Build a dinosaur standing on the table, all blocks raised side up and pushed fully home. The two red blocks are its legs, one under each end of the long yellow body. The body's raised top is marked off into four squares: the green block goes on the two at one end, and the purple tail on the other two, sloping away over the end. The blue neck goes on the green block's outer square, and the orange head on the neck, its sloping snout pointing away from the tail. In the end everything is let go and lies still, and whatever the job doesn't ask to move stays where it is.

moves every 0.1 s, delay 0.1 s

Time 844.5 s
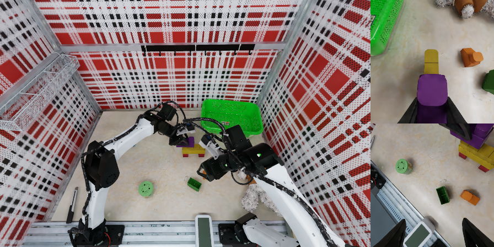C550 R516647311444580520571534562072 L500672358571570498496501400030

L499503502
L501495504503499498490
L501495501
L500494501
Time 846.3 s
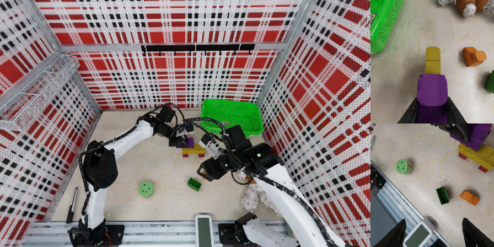C550 R516647311444580520571534562072 L500674358572569499497502400030

L501502500
L501503499
L501504499
L501505499
L501507498
L501509497500501500490
L500513496
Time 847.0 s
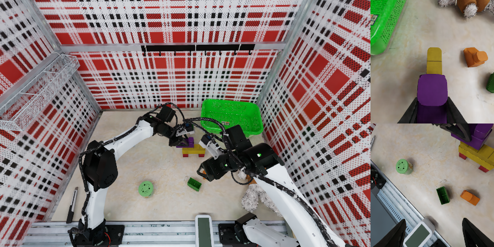C550 R516647311444580520571534562072 L500674359573569500497503400030

L499515496
L500512497
L500512498
L500515497
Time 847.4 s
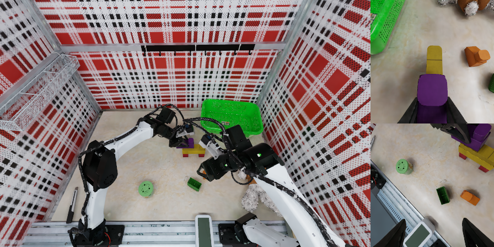C550 R516647311444580520571534562072 L500675359573568500497504400030

L499516497
L499519496
L498522496497500502490
L498523496497500502490
